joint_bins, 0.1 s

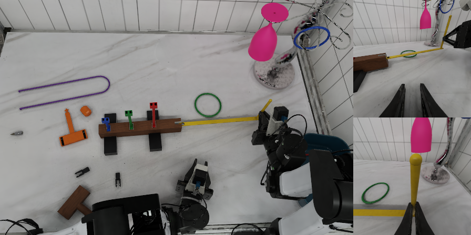R joints -7 100 12 75 -11 -3, 368 -316 87, 97 7 -22, 7 -100 0, 8. L joints -80 138 55 72 -63 -10, 225 -119 39, 95 -29 -8, -29 -96 1, 27. Camera 0 11 849, 42 -7 -90, -3 -100 6

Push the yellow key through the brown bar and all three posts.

131 128 128 129 130 129 0 128 128 128 128 128 128 75
